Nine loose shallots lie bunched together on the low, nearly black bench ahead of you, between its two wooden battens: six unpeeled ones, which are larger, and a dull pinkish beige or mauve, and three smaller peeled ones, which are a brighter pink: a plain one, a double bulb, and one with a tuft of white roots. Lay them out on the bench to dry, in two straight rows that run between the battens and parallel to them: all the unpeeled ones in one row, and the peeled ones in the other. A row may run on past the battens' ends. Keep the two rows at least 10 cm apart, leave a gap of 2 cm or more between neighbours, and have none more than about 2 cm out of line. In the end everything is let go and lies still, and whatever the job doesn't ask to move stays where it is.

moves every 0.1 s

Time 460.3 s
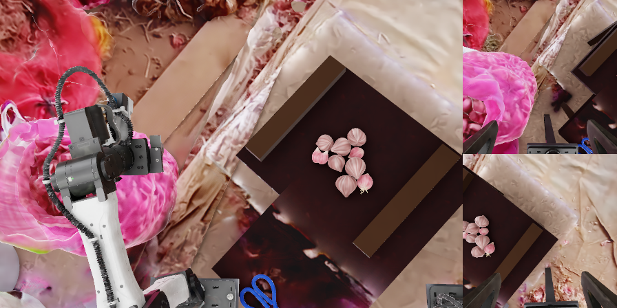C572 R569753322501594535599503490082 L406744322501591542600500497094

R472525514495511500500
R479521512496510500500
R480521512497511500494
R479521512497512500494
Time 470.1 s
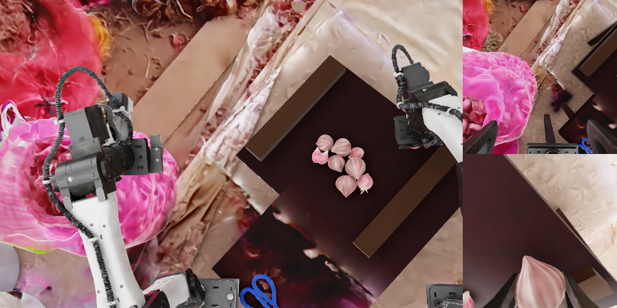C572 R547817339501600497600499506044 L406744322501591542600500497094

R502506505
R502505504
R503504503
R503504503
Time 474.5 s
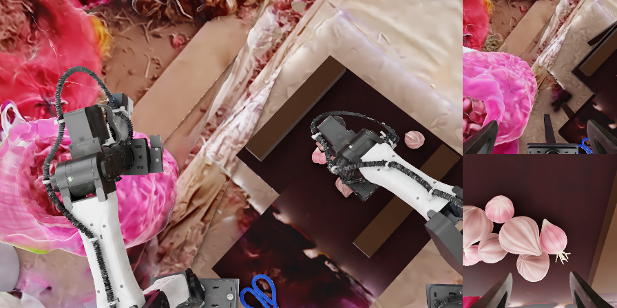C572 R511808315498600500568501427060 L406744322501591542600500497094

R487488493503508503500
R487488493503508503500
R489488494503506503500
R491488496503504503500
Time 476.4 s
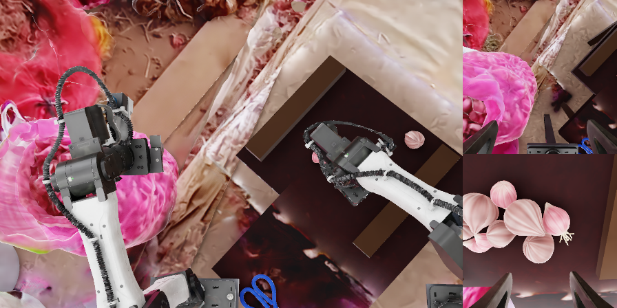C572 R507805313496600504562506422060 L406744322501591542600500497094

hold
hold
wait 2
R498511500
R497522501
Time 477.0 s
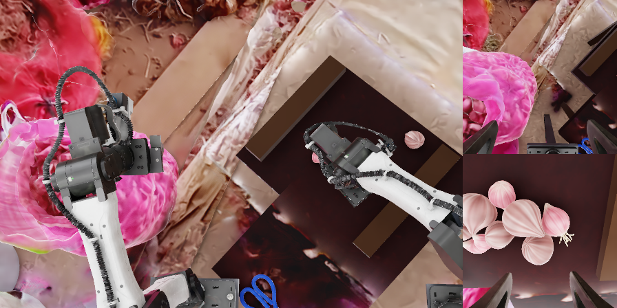C572 R507806313495600504562506422060 L406744322501591542600500497094

R496534501
R496542503
R496542503
R497536503
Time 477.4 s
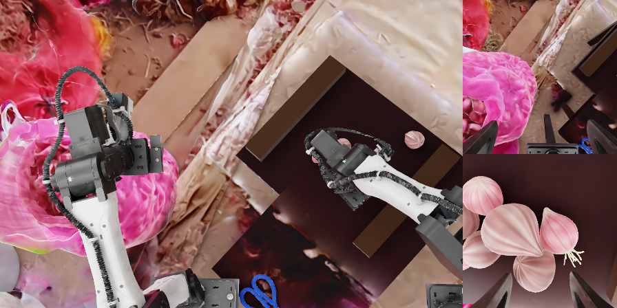C572 R507815313495600504562506422060 L406744322501591542600500497094

R496523504
R497515503
R499512501
R501512499
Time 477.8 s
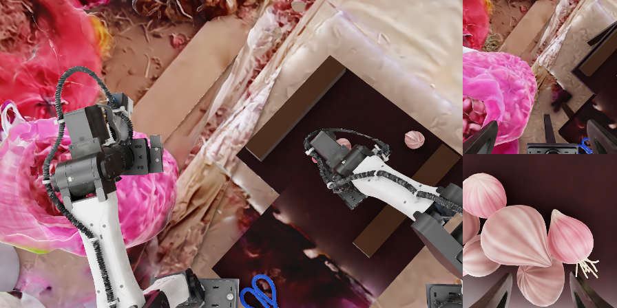C572 R506817314494600505562508422060 L406744322501591542600500497094

R502512498497500498500
R502512498497500497500
R502510498497500498500
R501505499
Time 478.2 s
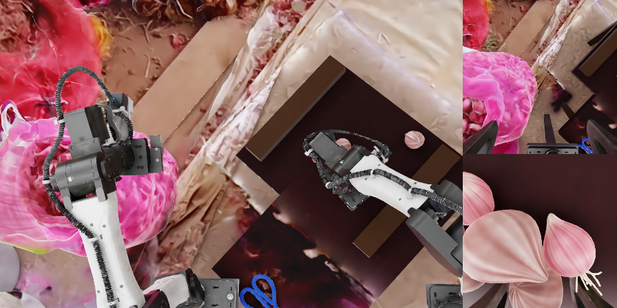C572 R506820313496600503562505422060 L406744322501591542600500497094

R499500501500500500495
R499498501500500500495
R499499501500500500493
R499499501500500500493
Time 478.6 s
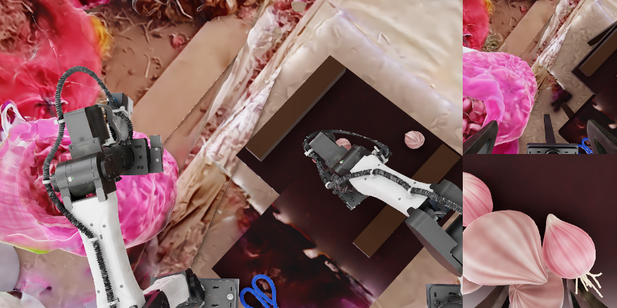C572 R506820313496600503562505422052 L406744322501591542600500497094

R499498501500500500493
R499498501500500500493
R499499501500500500493
R500499500500500500493
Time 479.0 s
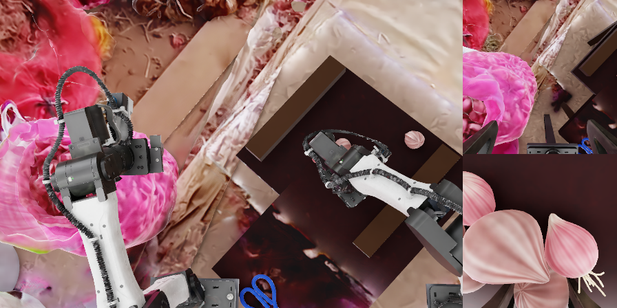C572 R506820313496600503562505422045 L406744322501591542600500497094

R500499500500500500495
R500499500500500500495
R500488500500500500506
R500478500
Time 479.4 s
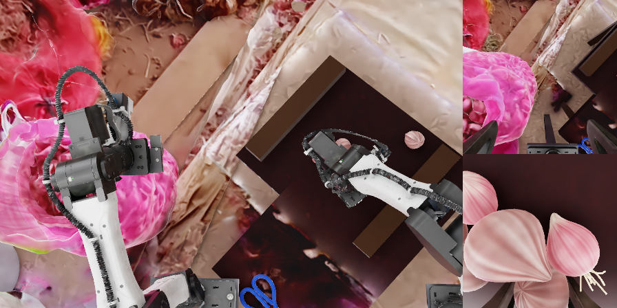C572 R506819314496600503562505422045 L406744322501591542600500497094

R499461496500496500500
R500448490500492500500
R495449476500486500500
R491455465500481500500
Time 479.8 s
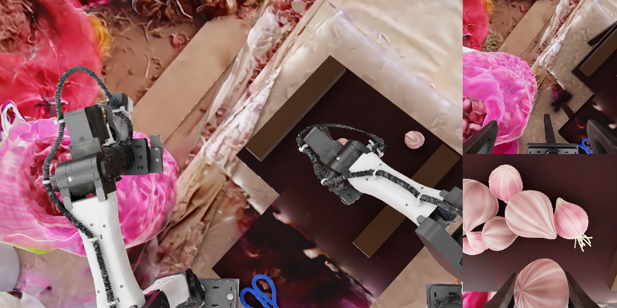C572 R503809312495600504568506427045 L406744322501591542600500497094

R493471465499482499500
R493483462498482499500
R491488462499482500500
R492488466500484501500
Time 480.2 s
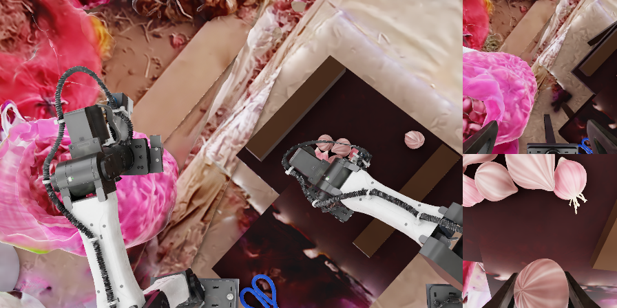C572 R498805302496600502580505441045 L406744322501591542600500497094

R491490461500482501500
R493492459499481500500
R495494463499483500500
R494501463499482500500
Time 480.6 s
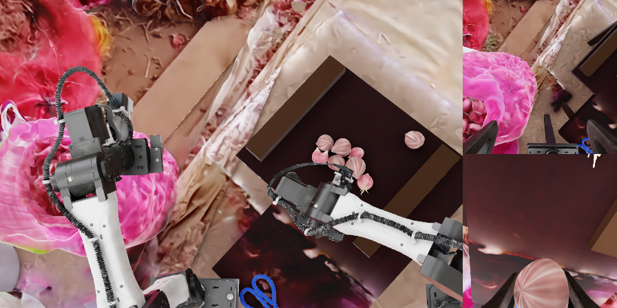C572 R492805291496600502590505457045 L406744322501591542600500497094

R496507465499482501500
R496508470499484501500
R495512480500486503500
R494515491500489505500
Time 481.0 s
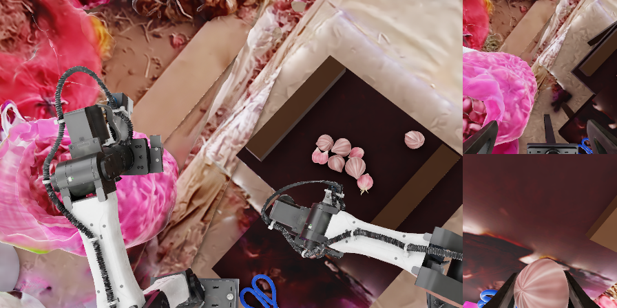C572 R492808282498600500596502471045 L406744322501591542600500497094

R496519495500491504500
R496519496499492504500
R496518495499493503500
R497517495499494503500
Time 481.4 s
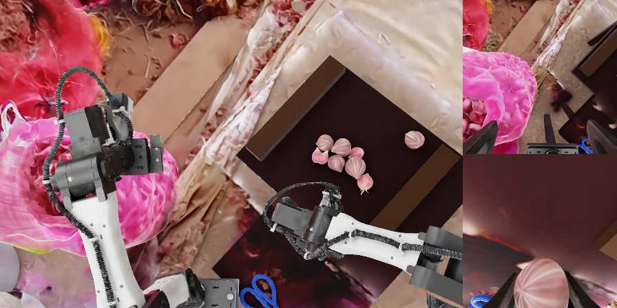C572 R491813282497600501597504477045 L406744322501591542600500497094

R498516495498496502500
R498515495498497502500
R499515495498498502500
R500515494498498502500
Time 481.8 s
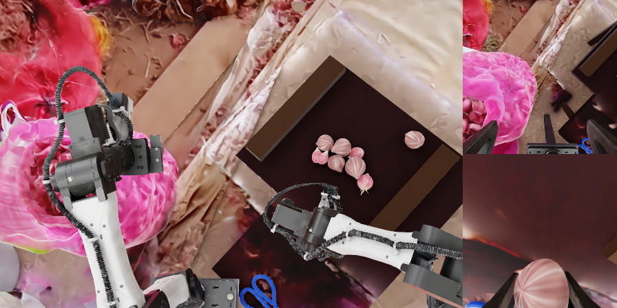C572 R491816282496600501598504478045 L406744322501591542600500497094

R500512494498498502500
R499510495498498502500
R499507495498498502500
R500507494498498502500
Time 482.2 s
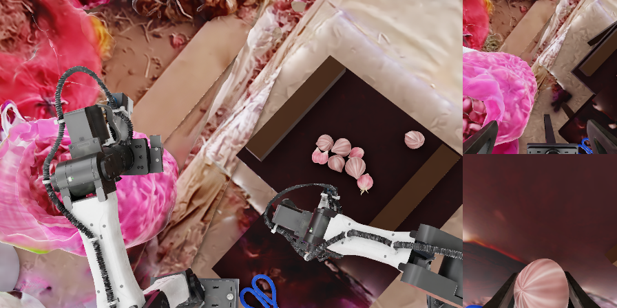C572 R490817282495600501598505478045 L406744322501591542600500497094

R501506494
R501506494
R500504495
R499502497
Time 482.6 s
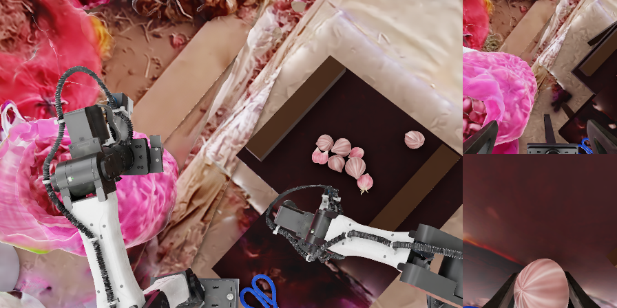C572 R491819281495600500598505480045 L406744322501591542600500497094

R499500498
hold
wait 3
R500502500
R500505500
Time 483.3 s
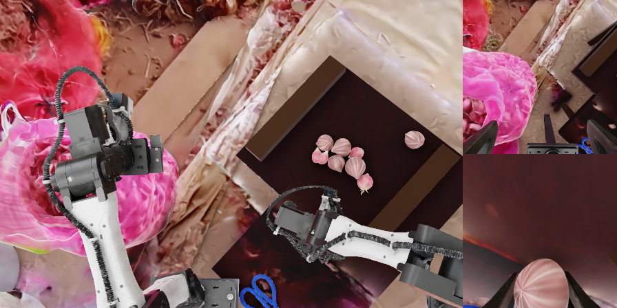C572 R491819281494600499598506480045 L406744322501591542600500497094

R500505500500500500526
R500504501500500499526
R500503501500501499515
R501503500
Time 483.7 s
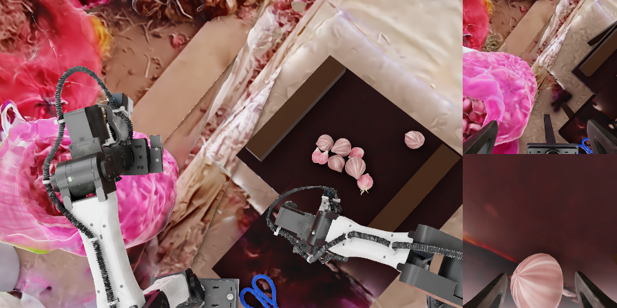C572 R491819281494600499598506480070 L406744322501591542600500497094

R501503500
R501503501
R501493501
R502483500
R504464503500497499500
R506446506501494499500
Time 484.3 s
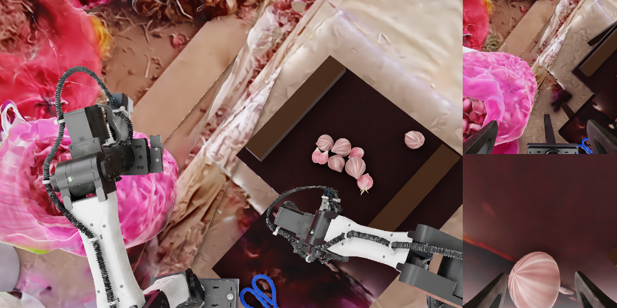C572 R491817281496600498598504481070 L406744322501591542600500497094

R511444519501488500500
R519451529501484499500
R525466531500485497500
R528480533500483496500
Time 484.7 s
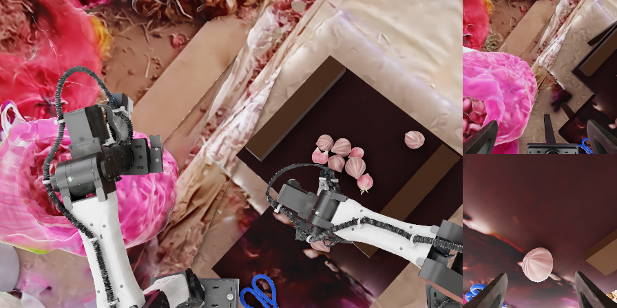C572 R493807289495600499600505493070 L406744322501591542600500497094

R526485533500480497500
R522487533500481498500
R521489537500480498500
R521493538500479497500
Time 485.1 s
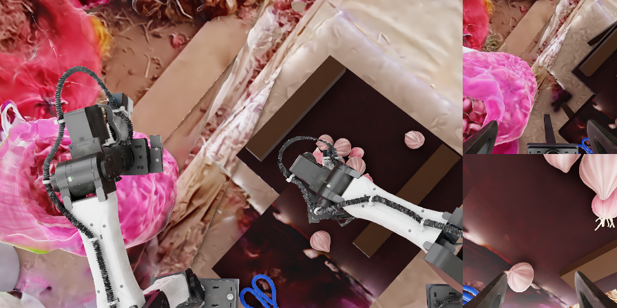C572 R499805300496600500599504510070 L406744322501591542600500497094

R521497535499480496500
R523498535499480496500
R522497534500480496500
R521496533500481497500
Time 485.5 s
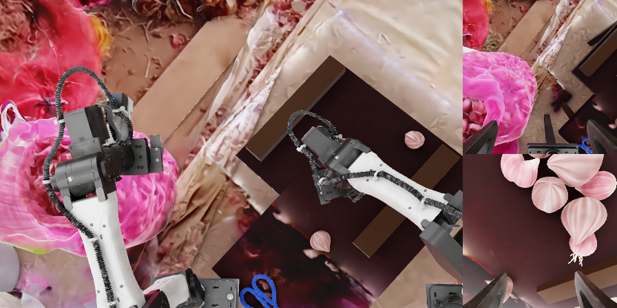C572 R504806312497600499596503527070 L406744322501591542600500497094

R517496524500486497500
R516496520500488497500
R515496518500489496500
R514495519500491496500
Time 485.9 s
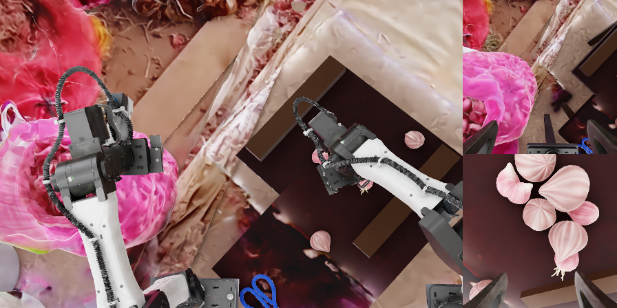C572 R507806318498600498592503538070 L406744322501591542600500497094

R514495518500492497500
R514495515500494497500
R514495513500495496500
R513495512500496496500
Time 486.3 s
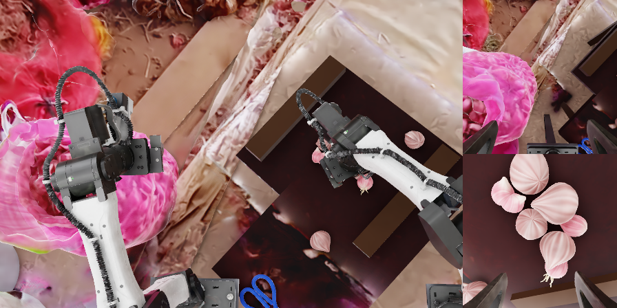C572 R508806322498600498590502544070 L406744322501591542600500497094

R513495512500496496500
R513495512500496497500
R512495511500497497500
R511495508500498497500
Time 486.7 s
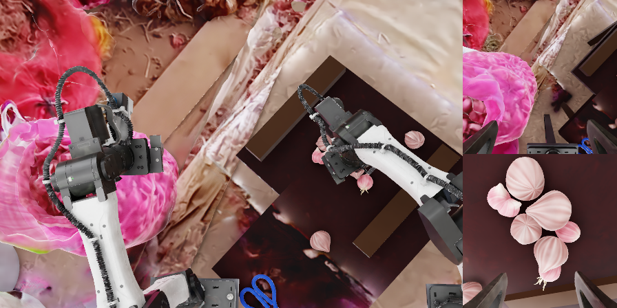C572 R510807324498600498588502548070 L406744322501591542600500497094

R510495505500500497500
R509495504500500497500
R509495504500501497500
R509495504500501497500
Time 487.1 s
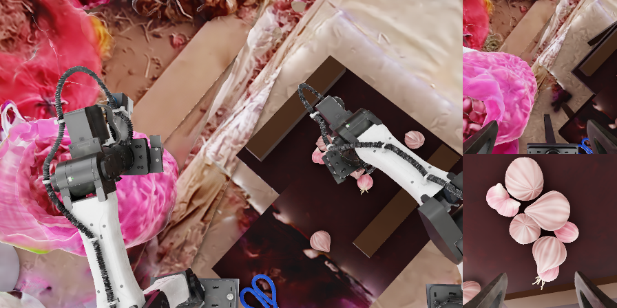C572 R510806324499600498587502549070 L406744322501591542600500497094

R508496504
R506498503
R503499501
hold
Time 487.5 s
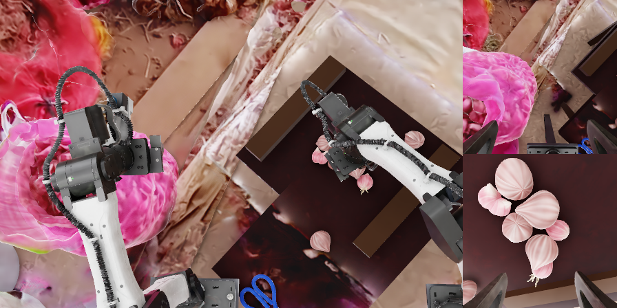C572 R512805325501600498588500548070 L406744322501591542600500497094

hold
hold
hold
R500510501500500500495
R501521501500500500495
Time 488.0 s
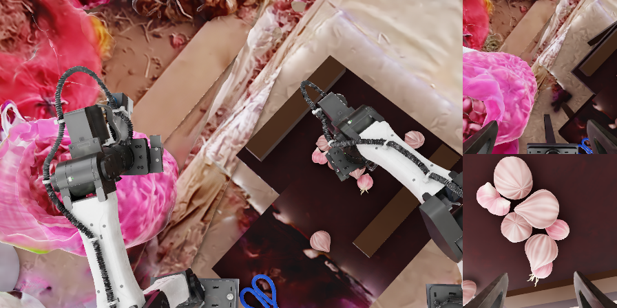C572 R512806325502600498588500548067 L406744322501591542600500497094

R501532501500500500495
R501540502
R500536503
R498529505503500502500
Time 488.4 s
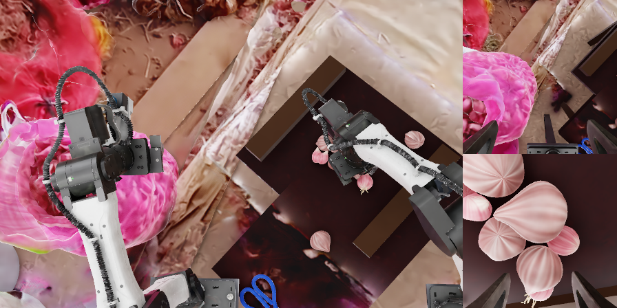C572 R513816324504600495588499548064 L406744322501591542600500497094

R496517506504500503500
R496510506504500503500
R497507504503500503500
R499507502
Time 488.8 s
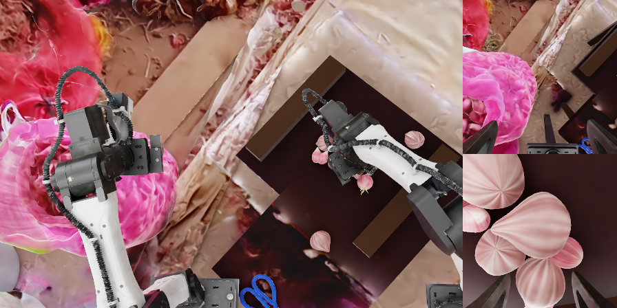C572 R513818325502600497588499548064 L406744322501591542600500497094

R500507501
R500504501
R498501502
R498500501
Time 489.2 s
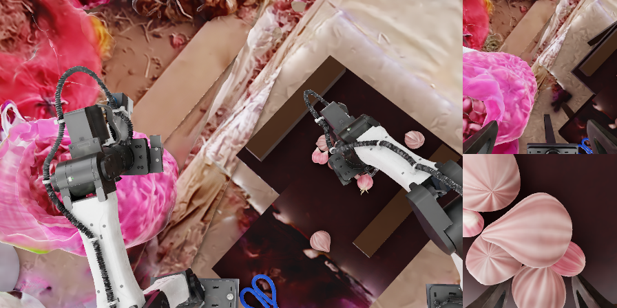C572 R513819325502600498588500548064 L406744322501591542600500497094

R499499500500500500495
R500499499500500500495
R500498499500500500493
R500498499500500500493
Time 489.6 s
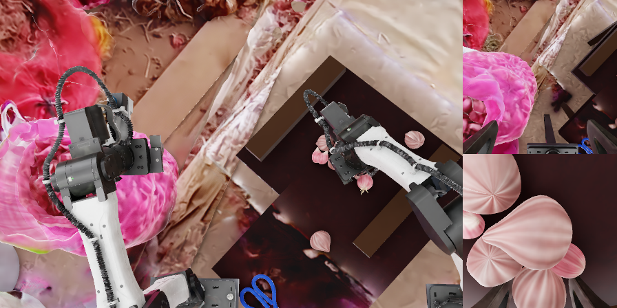C572 R513819325501600499588500548056 L406744322501591542600500497094

R500499499500500500493
R500499499500500500493
R500499499500500500493
R499498499500500500493
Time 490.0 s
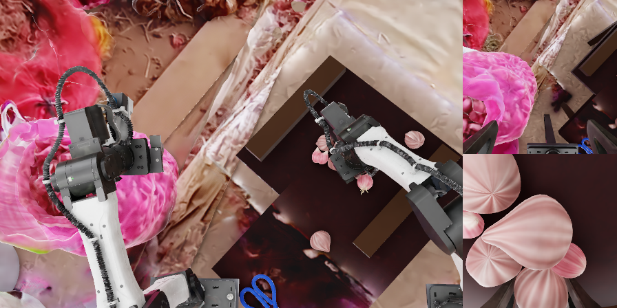C572 R513820325501600498588500548047 L406744322501591542600500497094

R499498499500500500493
R499498499500500500495
R499498499500500500495
R500489499500500500506
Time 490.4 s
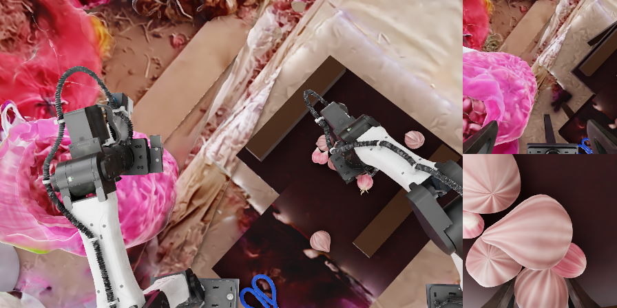C572 R513820325501600498588500548046 L406744322501591542600500497094

R499479500
R502463500500497500500
R505447501500493500500
R515445502501486501500
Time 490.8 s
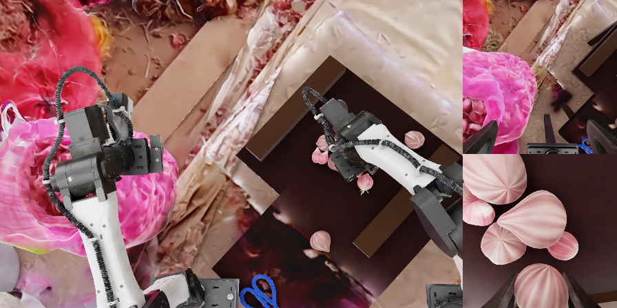C572 R513813325501600498586500551046 L406744322501591542600500497094

R528451502501481501500
R541470499499477499500
R546485498498475498500
R544504494497472498500
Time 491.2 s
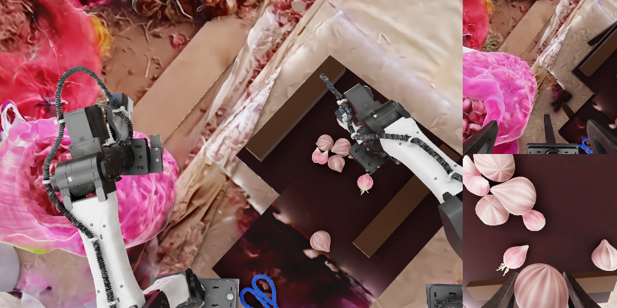C572 R524804327500600500575500566046 L406744322501591542600500497094

R537513494497472498500
R523511498500478500500
R509511505503482502500
R501510509505486503500
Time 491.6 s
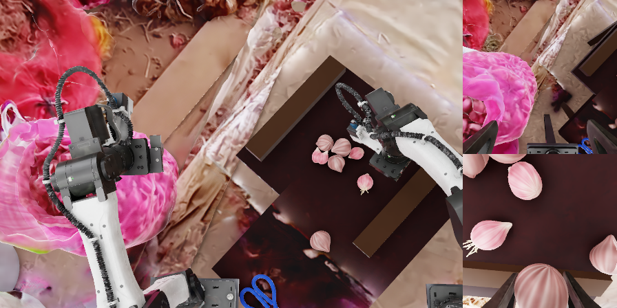C572 R532810324503600494560503580046 L406744322501591542600500497094

R499511509505489503500
R499511509504491502500
R500509508503494502500
R500509508503496501500
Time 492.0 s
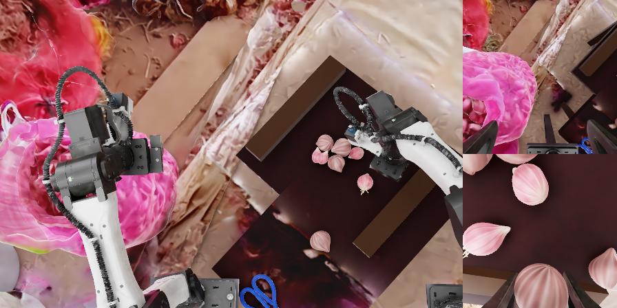C572 R532813325502600497553501585046 L406744322501591542600500497094

R501511506502498501500
R501512505
R501513504
R501514504
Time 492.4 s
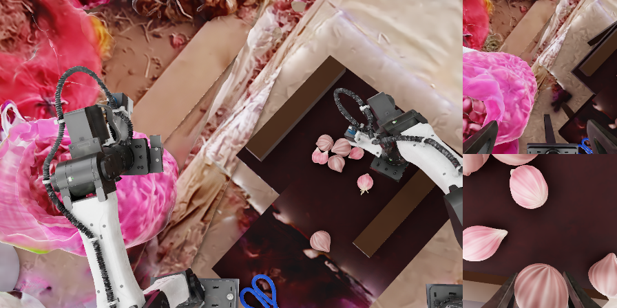C572 R532815325501600499552500585046 L406744322501591542600500497094

R501513503
R501511503
R501509503
R502508503
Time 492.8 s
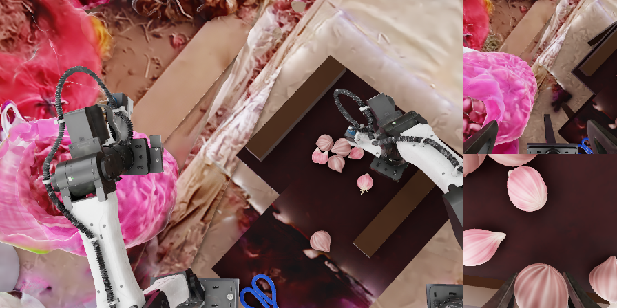C572 R532815326501600500552500585046 L406744322501591542600500497094

R502508502
R502508502
R501507501
R501504501
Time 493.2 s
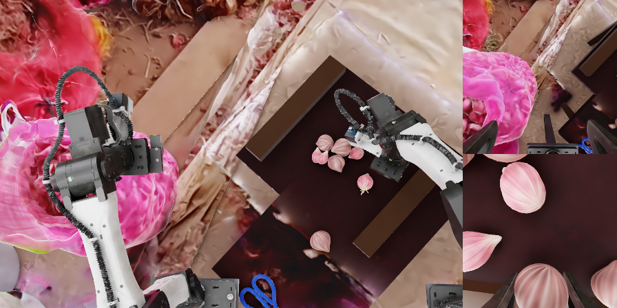C572 R532817326501600499552501585046 L406744322501591542600500497094

hold
hold
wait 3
R500504499
R500508499
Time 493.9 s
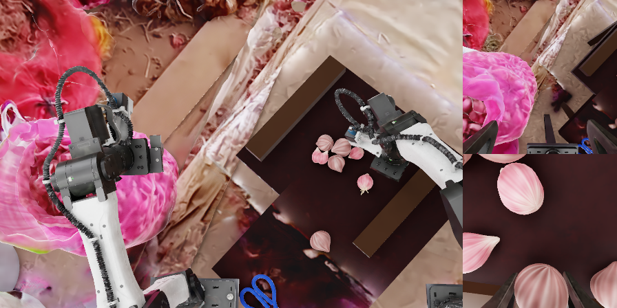C572 R532818326501600499552500585046 L406744322501591542600500497094

R500507500500500500526
R499504500500500500526
R499501502500500500515
hold
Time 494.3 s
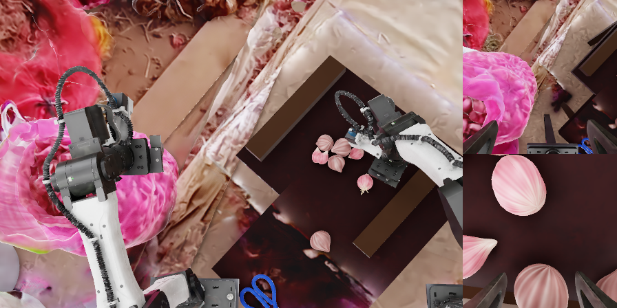C572 R533820326501600498552501585071 L406744322501591542600500497094

hold
R499498502
R499487502
R499477502
R498463502501496501500
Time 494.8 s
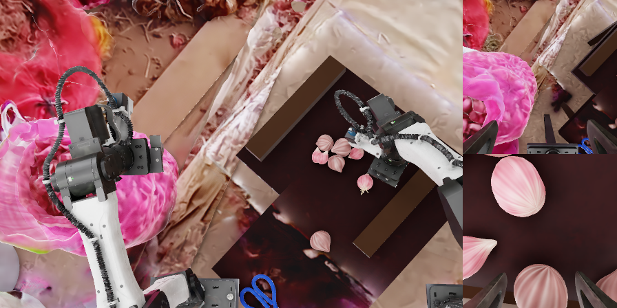C572 R532819326501600498552501585071 L406744322501591542600500497094

R497450501501492500500
R492449501501485500500
R487451502500480500500
R482464501499475500495
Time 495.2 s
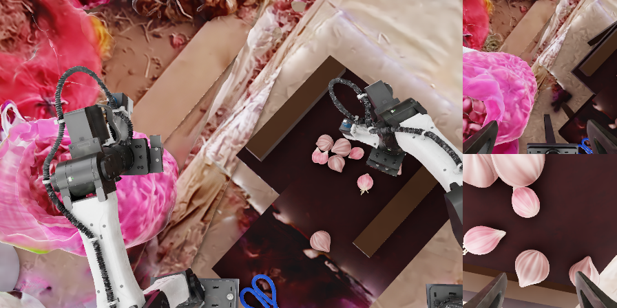C572 R530808331500600501541499591070 L406744322501591542600500497094

R477475499498473499495
R473489498497472498495
R472499498496472497500
R473503499496472497500
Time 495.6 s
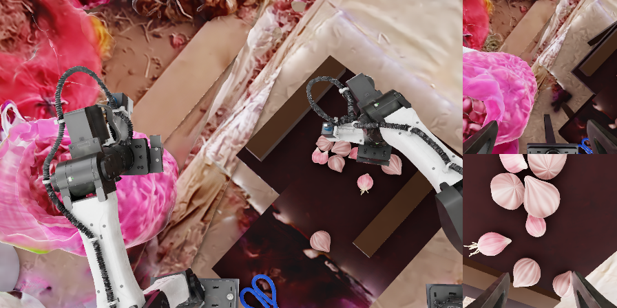C572 R521805334499600502516498599065 L406744322501591542600500497094

R473502501496472497500
R474499502497473498500
R477498501497476498500
R482498497497479498500
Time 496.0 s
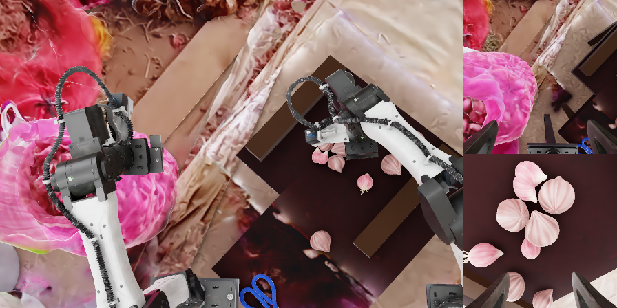C572 R513806338499600502492498600065 L406744322501591542600500497094

R488498494497485498500
R490498493497488498500
R491498493497489498500
R489498495497489498500
